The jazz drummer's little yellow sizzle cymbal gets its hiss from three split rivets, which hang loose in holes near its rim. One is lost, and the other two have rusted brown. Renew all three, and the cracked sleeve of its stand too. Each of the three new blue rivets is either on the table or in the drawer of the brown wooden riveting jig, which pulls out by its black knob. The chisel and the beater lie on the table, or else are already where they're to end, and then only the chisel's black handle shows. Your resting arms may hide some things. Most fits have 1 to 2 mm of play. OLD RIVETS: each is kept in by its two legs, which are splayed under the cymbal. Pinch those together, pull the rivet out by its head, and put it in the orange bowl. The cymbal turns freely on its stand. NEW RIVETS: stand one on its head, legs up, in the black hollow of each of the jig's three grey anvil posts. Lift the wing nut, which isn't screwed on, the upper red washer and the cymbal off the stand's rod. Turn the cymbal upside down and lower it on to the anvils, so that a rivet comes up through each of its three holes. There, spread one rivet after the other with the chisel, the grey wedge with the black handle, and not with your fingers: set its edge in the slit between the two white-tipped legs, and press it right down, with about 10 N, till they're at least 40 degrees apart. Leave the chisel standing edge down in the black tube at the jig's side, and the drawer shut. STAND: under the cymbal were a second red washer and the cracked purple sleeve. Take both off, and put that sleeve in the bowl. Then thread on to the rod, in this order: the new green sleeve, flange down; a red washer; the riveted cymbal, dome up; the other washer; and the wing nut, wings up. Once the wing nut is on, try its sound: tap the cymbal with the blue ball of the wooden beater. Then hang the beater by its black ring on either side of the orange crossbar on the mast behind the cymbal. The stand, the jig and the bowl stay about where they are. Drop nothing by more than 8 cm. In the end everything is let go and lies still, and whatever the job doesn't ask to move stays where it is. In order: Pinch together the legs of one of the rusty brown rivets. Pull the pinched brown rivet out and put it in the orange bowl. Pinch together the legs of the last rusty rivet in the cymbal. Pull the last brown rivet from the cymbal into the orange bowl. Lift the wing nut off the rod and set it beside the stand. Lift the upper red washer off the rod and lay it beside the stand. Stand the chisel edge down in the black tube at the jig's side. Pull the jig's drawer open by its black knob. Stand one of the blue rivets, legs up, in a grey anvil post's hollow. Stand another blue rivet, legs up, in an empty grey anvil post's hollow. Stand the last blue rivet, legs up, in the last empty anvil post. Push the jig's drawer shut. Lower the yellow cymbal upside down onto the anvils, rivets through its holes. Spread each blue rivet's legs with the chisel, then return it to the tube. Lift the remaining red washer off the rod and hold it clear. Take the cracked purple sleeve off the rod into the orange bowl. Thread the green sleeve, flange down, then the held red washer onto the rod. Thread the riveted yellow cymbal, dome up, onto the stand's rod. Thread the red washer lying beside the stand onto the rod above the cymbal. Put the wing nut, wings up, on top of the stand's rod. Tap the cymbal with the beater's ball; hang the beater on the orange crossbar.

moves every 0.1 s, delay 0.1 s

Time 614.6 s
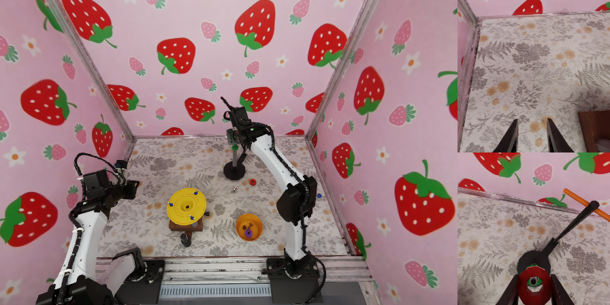C550 R507655403485571569598500520034 L398676354506566575600500492031

R499505500
hold
R498493502504499502500
R498495502504499502500
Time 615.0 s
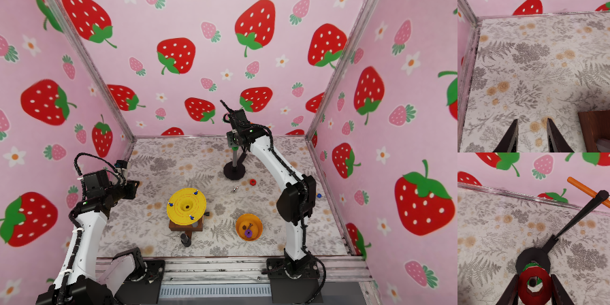C550 R507659403486572568598500520034 L398676354506566575600500492031

R498499501504499502500
R499497501504499502500
R499491501505499503500
R499486500505499503500
